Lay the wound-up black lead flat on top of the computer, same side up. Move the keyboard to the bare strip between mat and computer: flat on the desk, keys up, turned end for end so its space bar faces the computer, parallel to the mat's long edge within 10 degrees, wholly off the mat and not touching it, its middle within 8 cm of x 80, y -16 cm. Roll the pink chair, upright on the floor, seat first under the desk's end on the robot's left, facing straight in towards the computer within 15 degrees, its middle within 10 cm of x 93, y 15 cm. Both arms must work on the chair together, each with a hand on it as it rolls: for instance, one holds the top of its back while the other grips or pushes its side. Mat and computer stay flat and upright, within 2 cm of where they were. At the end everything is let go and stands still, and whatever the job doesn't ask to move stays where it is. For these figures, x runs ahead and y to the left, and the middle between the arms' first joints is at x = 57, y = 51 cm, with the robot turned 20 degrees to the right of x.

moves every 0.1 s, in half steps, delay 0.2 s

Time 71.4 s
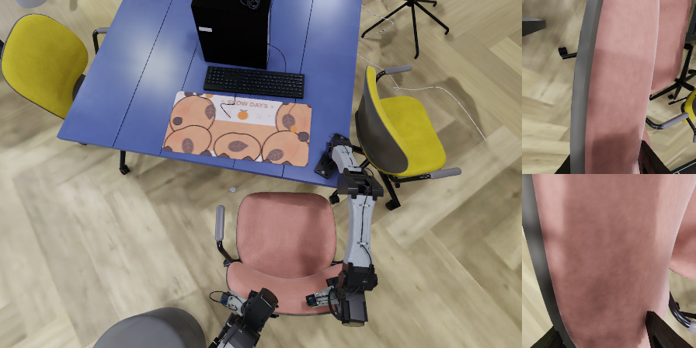C570 R566761230504596473482527594066 L504761230521594526527469591048

R512514513508498496500 L505490510505500498500
R512514513508498496500 L503490510505500498500
R512514513507498498500 L503490510505500498500
R510514512507498498500 L505490510505500498500
R512514515508498496500 L503490510505500498500
R512514515508498496500 L503490510505500498500
R512514513508498496500 L505490510505500498500
R512514513508498496500 L503490510505500498500
R512514513507498498500 L503490510505500498500
R510514512507498498500 L503490510505500498500
R510514514507498498500 L503490510505500498500
R512514515508498496500 L503490510505500498500
R512514515508498496500 L503490510
R512514515508498496500 L503490510
R512514513508498496500 L503490510
R512514515508498496500 L503490510
R507514517507498498500 L500490513
R503514520507498498500 L496490518
R493514536508498496500 L485490529506500502500
R483514547510498497500 L475492540507498505500
R468514561510498497500 L460492553507498509500
R458514570508498496500 L445492563506498513500
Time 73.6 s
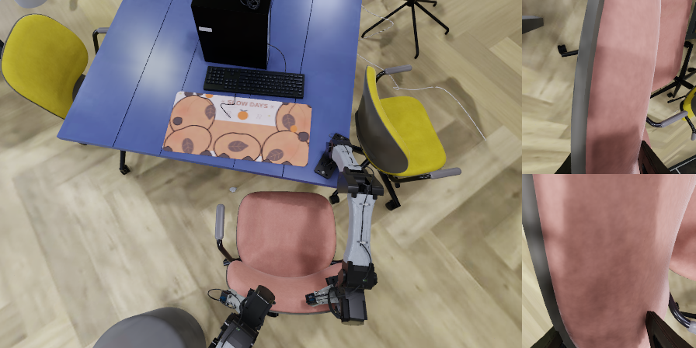C570 R566761232504596473482527595066 L503761232524594526527468591047

R446514578508498496500 L436492571505500515500
R441514583510498497500 L432494571505502517500
R452514570509498499500 L446496555503504514500
R452512570509496499500 L450498550502508513500
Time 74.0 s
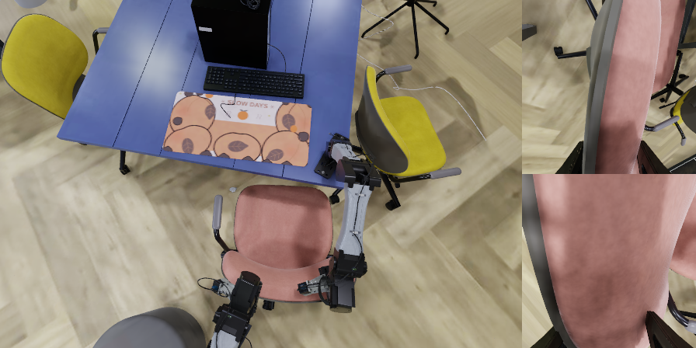C570 R560761240505596473483527595066 L495760242521593529524466591047

R449512571506496500500 L451502548498508512508
R452512563506496500500 L461508539495508509500
R443512571506498502500 L460508541495510507500
R430510577507500505500 L458508545494508506508
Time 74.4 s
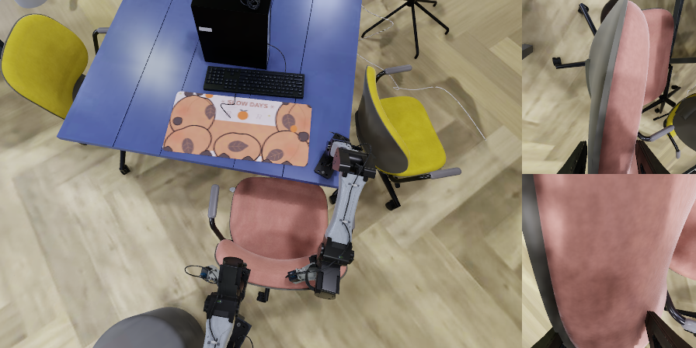C570 R553761248507596474484527595065 L486759253514593534524464590045

R432510571507500505500 L466510537492508505500
R422510576509502505500 L468512537492510504500
R415510582508502507500 L462514541492508504508
R424510577507502509500 L469516533491508501500
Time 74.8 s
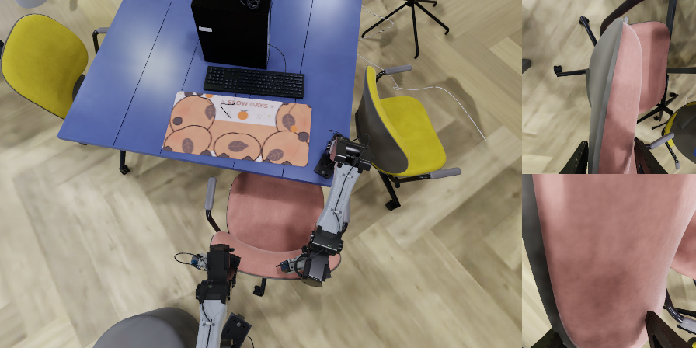C570 R548761256510596473484528595066 L477758263509593536526463589043

R420510580507502509500 L468516535491508501500
R419510584507502509500 L466516541493508502508
R429510574508500507500 L472518537491506501500
R427510578508500507500 L470520536491506501500
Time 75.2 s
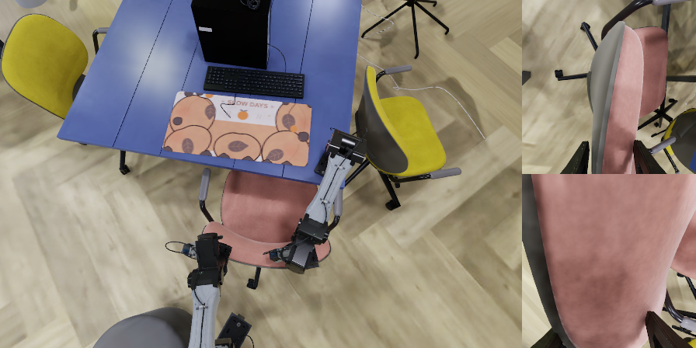C570 R539761264509596473486528595066 L469758271505593537528463589041

R424508581506500506500 L466520541491506501508
R435508574506498506500 L468520535491504501500
R433508580506498506500 L468520537491504501500
R430508583506498506500 L464522542491504501508
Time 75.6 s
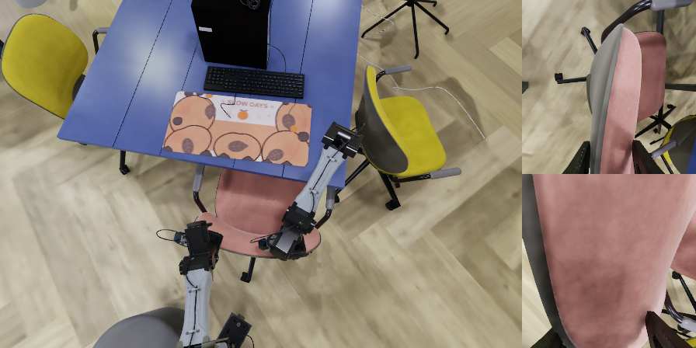C570 R530761272509596473487528595066 L461758281502592538529463588039

R441508575506498506500 L468524535491504501500
R438508578506496506500 L467524539491504501500
R435508581507496505500 L464524542493504502508
R444508573507496505500 L468526535491504501500
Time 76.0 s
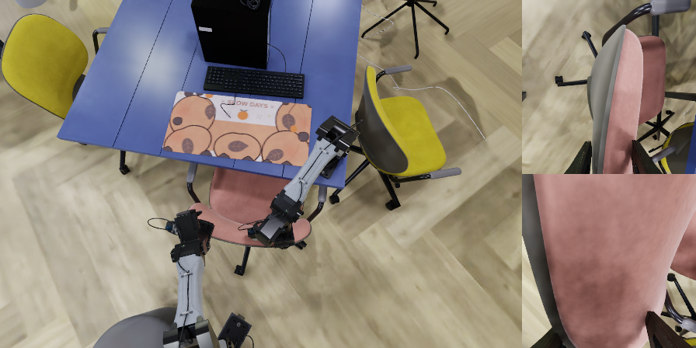C570 R521761281508596473489528595066 L453757290499592539530463588037

R440508578507496505500 L468526537491504501500
R437508581507496505500 L464526542490504503508
R444508573507494505500 L468530535489502500500
R441508576505494504500 L468530537489502500500
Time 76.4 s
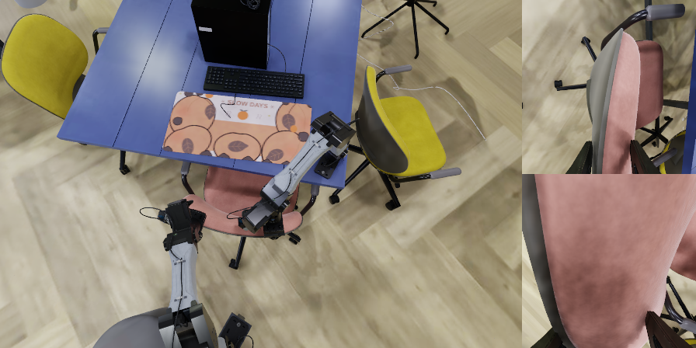C570 R513761289507596473490528596066 L445757299496591541531462587035

R436508579505496504500 L464532540489502500508
R443508569505496504500 L471536532487502500500
R437508569505496504500 L469536533489502500500
R432508571505496504500 L467536539489502500508
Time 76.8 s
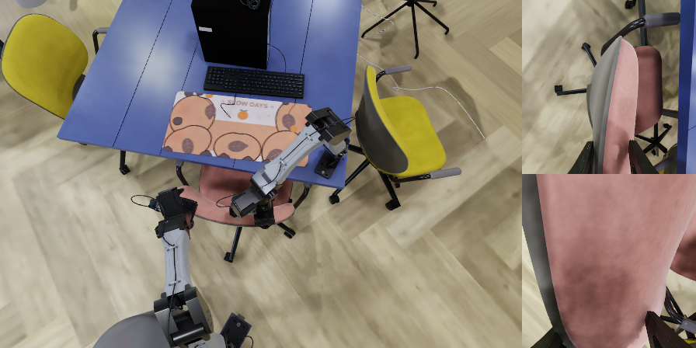C570 R505761299507596473491528596066 L436756308492590543532462587033

R439508563505496504500 L471538534487502500500
R435508568505496504500 L469542533487502500500
R429508574505496504500 L465542538487502500508
R442508562505496504500 L475540527488504498500
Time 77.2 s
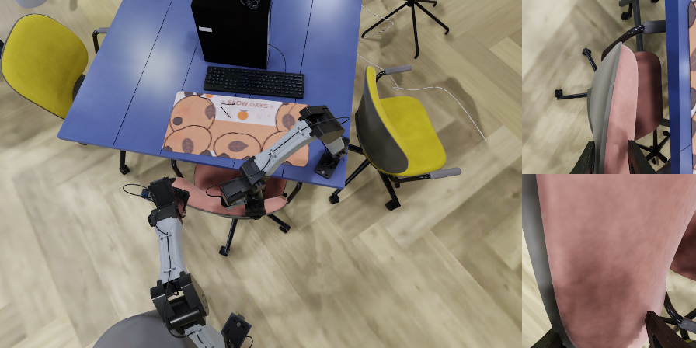C570 R498761307507596473492527596066 L428756317488589544533462586031

R442508562502496505500 L478542526488502498500
R442508562502496505500 L480542527488502498508
R448508556503494503500 L481544529490502499500
R451508553503494503500 L484550520488502498500
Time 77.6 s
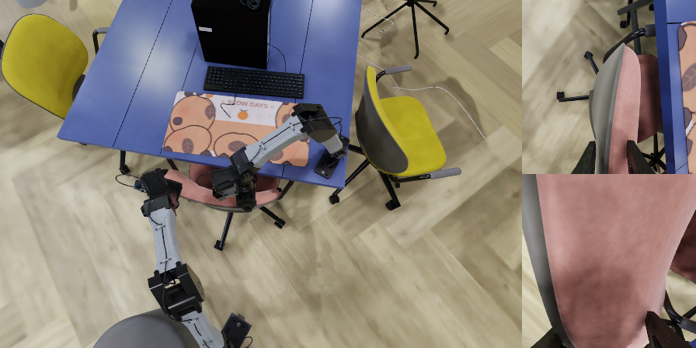C570 R490761314506596473493527596066 L421755325485588544534462586029

R461508543503494503500 L493548508487502495508
R468508535503494503500 L501548503487502495500
R478508526503494503500 L508548495488502493500
R482510519503494503500 L514550490486504493508
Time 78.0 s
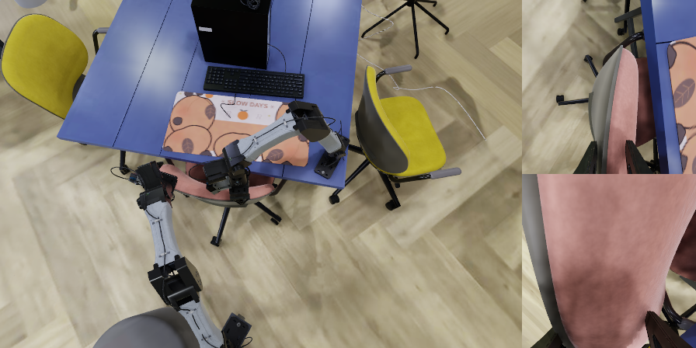C570 R485761320506596473493527596066 L416755330483587545535462586027

R486510516503494503527 L515550486486504491540
R486510516503494503527 L515552486486502491540
R487504512503496503514 L515552486486502491540
R487494508501496504500 L517552487486502491528
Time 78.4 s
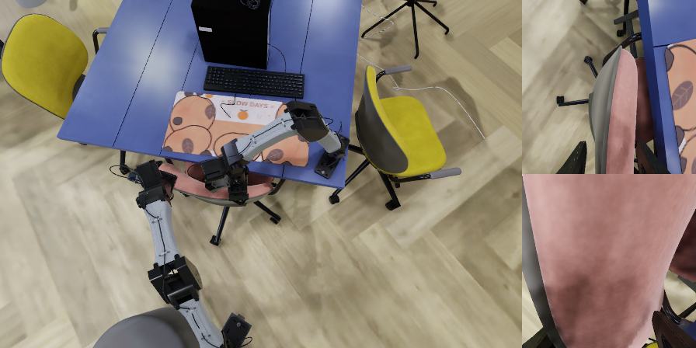C570 R484762321507596474493526596085 L416755331482587546535462586055

R487492506 L517552487486502491517
R487492506 L517550487486502491500
R487490506 L517550487486502491500
R487490506 L516544491488502492500
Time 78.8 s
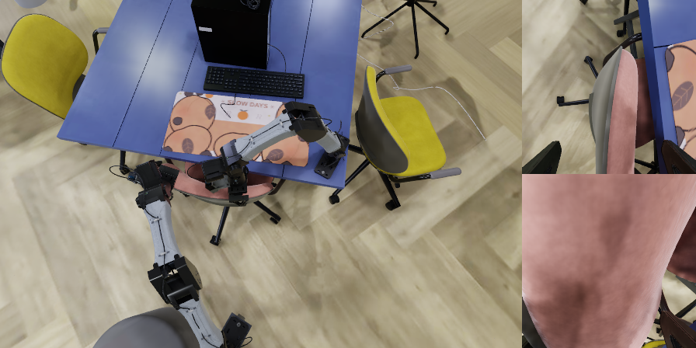C570 R484763322507596475492526596091 L415755331482587545535463586092

R488490504 L515532493492502493500
R488474509 L517512487492502493500
R487458512 L521496478492502493500
R486422516 L524458462494502494500
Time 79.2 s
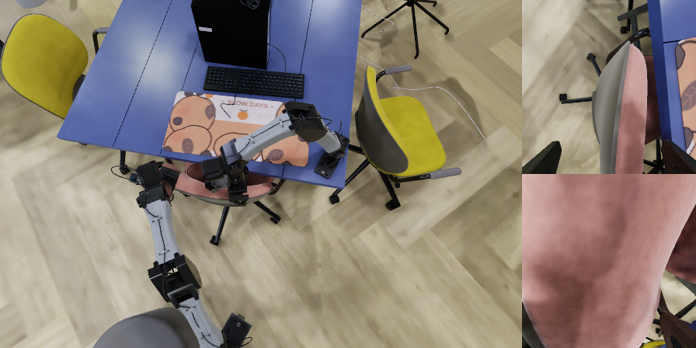C570 R484763322507596475491526596091 L416758330483589543535465587092

R485392518498500506500 L526416452
R479370505499498510500 L524380440
R477362492497498514500 L518362438
R478386484497498514500 L514390448
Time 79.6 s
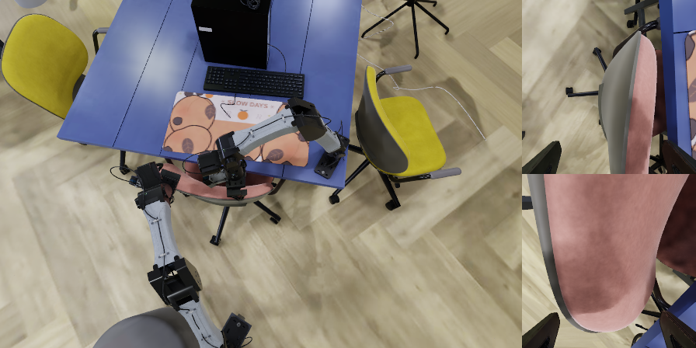C570 R483753325510597476492525597091 L418753325485591539534468588092

R485418484497498509500 L514426460
R491462488 L516464478499504496500
R497488490 L517480489499504496500
R503498492 L517482493501504496500
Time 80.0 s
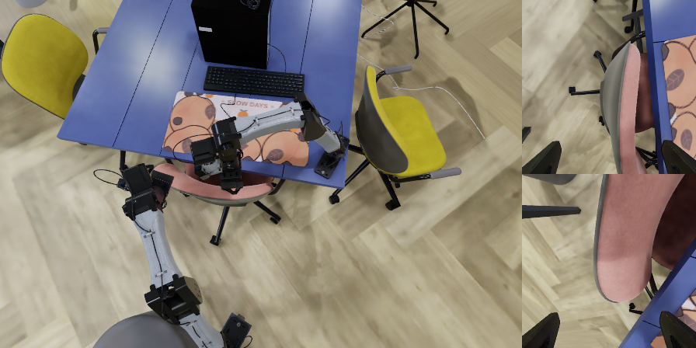C570 R480735325504597475491526596091 L417737318484590540534467588092

R503496492 L517480493501504496500
R503492492 L517480495502504494500
R503492492 L517480495502504494500
R503492492 L517482495504504495500
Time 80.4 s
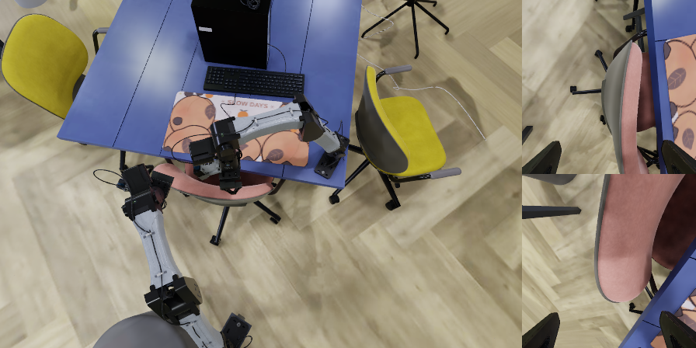C570 R479735325505597475491525596091 L417737317484591539534468588092

R503492492 L517484495
R503492492 L517486493
R500494494 L517486493
R501496496 L517486493
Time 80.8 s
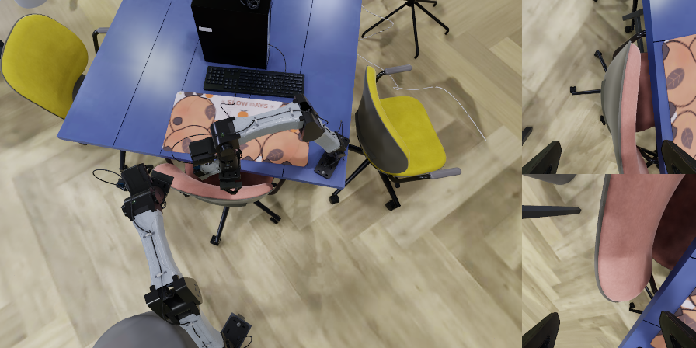C570 R479735324505597475491525596091 L417736317484590539534468588092

L517486493
L517486493
L517486493
L515488493
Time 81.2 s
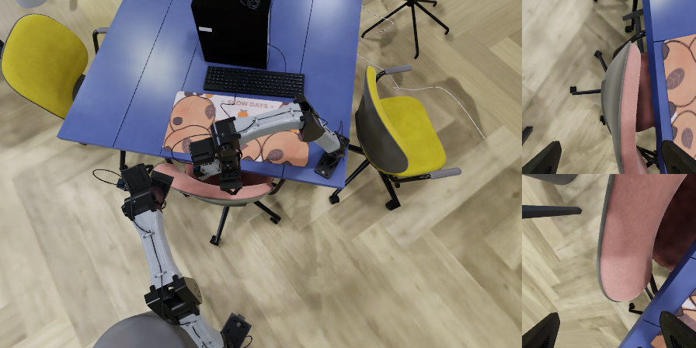C570 R479734324504597475490526596091 L417736317484590540534468588092

L515494493
L515496493
L513498492
L511504493
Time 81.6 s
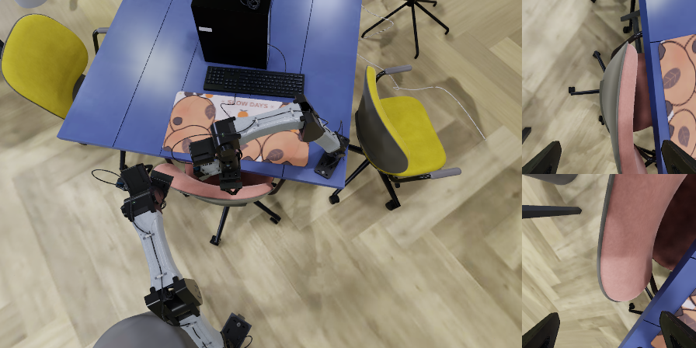C570 R479734324504597475490526596091 L418734317484590541535466588092

L511506493
L510504495
L508504495
L508504495
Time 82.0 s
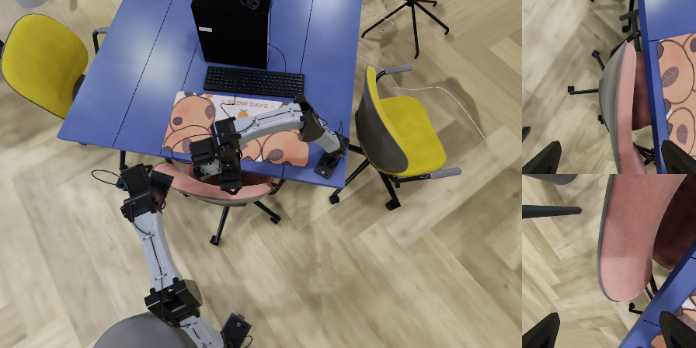C570 R479734324504597475490526596091 L418734317485590541535466587092

L508504495
L508504495
L508504495
L506502496
L506500496
L506500496
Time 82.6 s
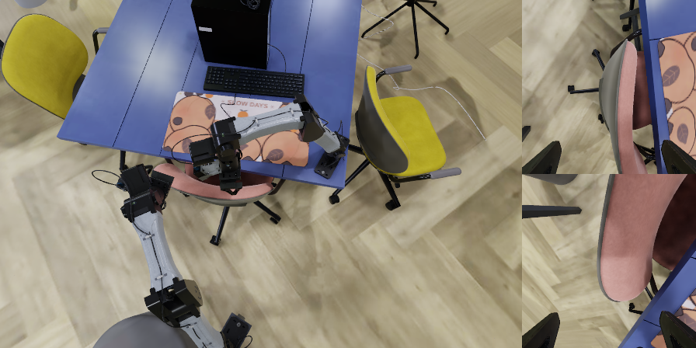C570 R479734324504597475490526596091 L419734317485590541535466587092

L506500496
L506500496
L506500496
L505500498
L505502498
L505502498
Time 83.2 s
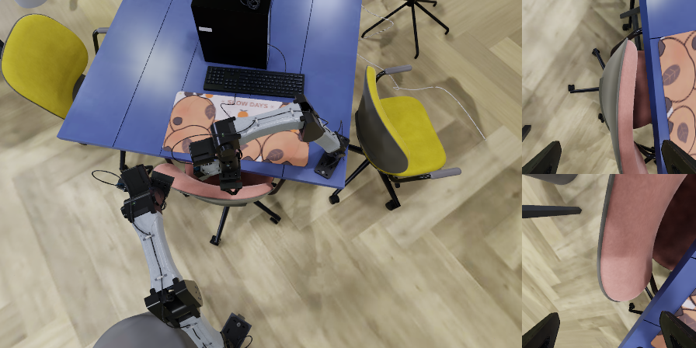C570 R479734324505597475490526596091 L419734316485590541535466587092

done
